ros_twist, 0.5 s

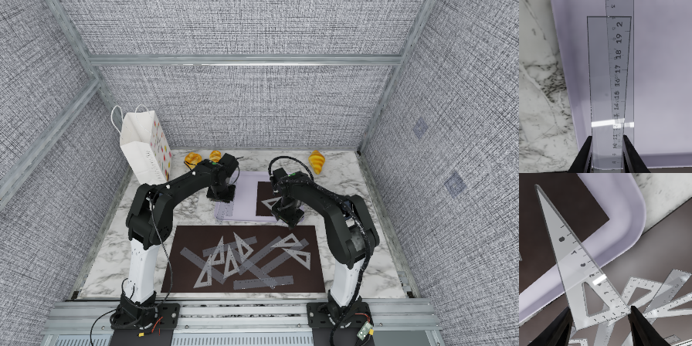R 300 -154 60, -3 3 -100, -67 -74 0, 54. L 407 91 56, 20 0 -98, -14 -99 -2, 27. Camera -126 -52 876, 64 0 -77, -1 -100 0

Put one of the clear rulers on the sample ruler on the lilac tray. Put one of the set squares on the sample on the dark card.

right_twist: {linear: {x: 0.063, y: 0.029, z: -0.005}, angular: {x: 0.03, y: 0.02, z: -0.78}}
right_gripper: {position: 0.043}
left_twist: {linear: {x: -0.001, y: 0.000, z: -0.001}, angular: {x: 0.00, y: 0.00, z: 0.00}}
left_gripper: {position: 0.016}
